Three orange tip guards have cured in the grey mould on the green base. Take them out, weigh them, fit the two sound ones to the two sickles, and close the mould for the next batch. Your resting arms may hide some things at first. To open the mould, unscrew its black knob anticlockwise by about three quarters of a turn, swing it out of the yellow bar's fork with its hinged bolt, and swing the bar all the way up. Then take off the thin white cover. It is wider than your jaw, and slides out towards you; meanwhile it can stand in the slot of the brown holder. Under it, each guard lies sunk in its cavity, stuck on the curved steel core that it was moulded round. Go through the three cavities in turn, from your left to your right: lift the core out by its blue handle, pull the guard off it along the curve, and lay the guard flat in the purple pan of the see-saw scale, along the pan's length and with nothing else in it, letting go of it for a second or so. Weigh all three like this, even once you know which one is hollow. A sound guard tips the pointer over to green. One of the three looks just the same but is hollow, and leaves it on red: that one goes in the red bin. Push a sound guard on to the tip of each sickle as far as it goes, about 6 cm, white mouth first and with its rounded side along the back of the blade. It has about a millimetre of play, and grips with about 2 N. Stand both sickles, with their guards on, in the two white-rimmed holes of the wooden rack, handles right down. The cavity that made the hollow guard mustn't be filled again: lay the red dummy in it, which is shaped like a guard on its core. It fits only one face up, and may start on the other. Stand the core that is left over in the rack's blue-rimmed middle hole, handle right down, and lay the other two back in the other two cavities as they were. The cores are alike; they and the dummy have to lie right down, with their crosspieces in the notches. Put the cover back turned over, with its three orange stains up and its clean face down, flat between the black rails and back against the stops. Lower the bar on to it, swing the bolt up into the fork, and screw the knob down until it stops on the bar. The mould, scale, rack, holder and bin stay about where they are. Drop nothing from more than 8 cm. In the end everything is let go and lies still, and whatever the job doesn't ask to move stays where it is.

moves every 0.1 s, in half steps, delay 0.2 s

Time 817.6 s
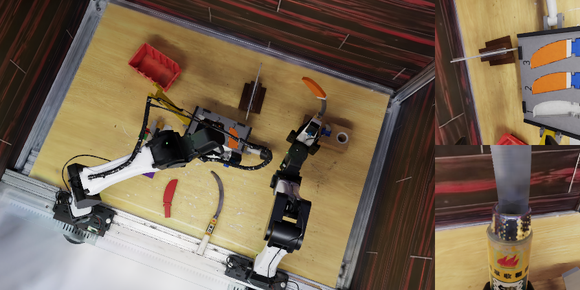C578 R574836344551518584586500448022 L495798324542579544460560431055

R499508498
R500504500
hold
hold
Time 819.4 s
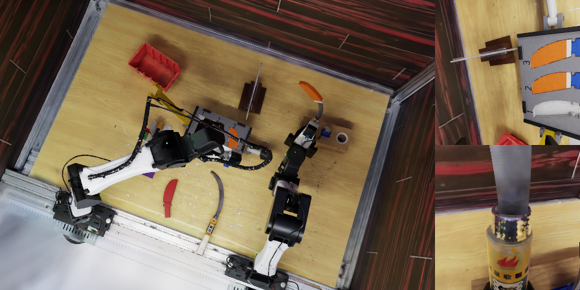C578 R574844342550521584586499449022 L495798324542579544460560431055

R500504500510500493490
R500506500508500494490
R501504502505500496490
R502504499
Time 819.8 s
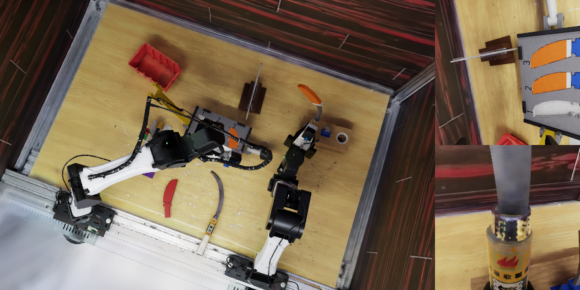C578 R573844342551516584586500448022 L495798324542579544460560431055

R503504501
R502506499
R503504501
R502504499
R500504500
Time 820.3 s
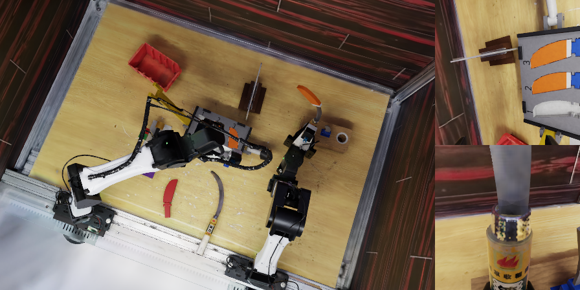C578 R573844342551515585585500448022 L495798324542579544460560431055

R502504499
R502504499
R502504499
R500504500498500501522 L452494506491480495500
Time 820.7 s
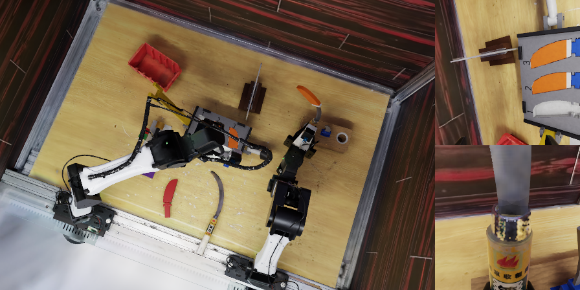C578 R573844342551514585586499448022 L495798324542579544460560431055

R500504500498500501522 L406490515482460490500
R502504499498500501519 L366478519477446484500
R503492501 L348448528477436473500
R484470474 L346436529480434470500
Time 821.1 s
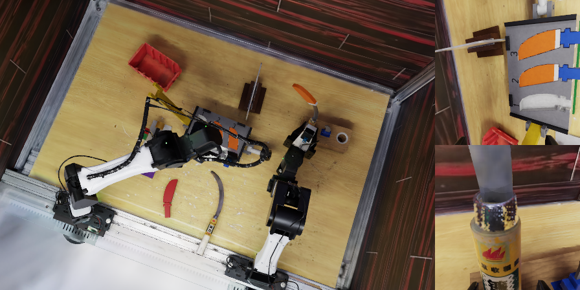C578 R573847342551516584586499448042 L487803325536583543465555424055

R467458447 L351450524479436472500
R455434426503500501500 L354466523478440477500
R448412425502500504500 L357478524476442482500
R435384440494498507500 L359476529476442482500
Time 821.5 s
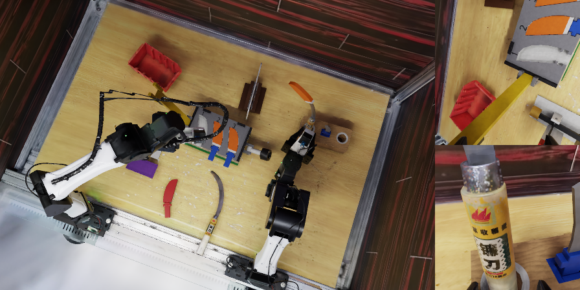C578 R570848336550520584586498449043 L463796331530583547500549413055

R422384445482498515500 L361472533478442481500
R397422452473496517495 L363472536477446480500
R381476451462498517495 L365472537477450480500
R373526457456498515500 L413476517484468483500
